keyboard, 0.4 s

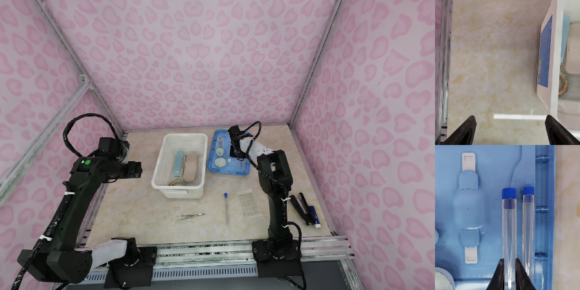R 100 837 607, 7 93 37, 99 -2 -15, 13. L -386 654 400, -5 89 46, 100 3 6, 79. Camera 896, -2 77 63, 100 3 0

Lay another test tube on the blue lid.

R> d1 f1 w1 x13 L> a1 q1 x1
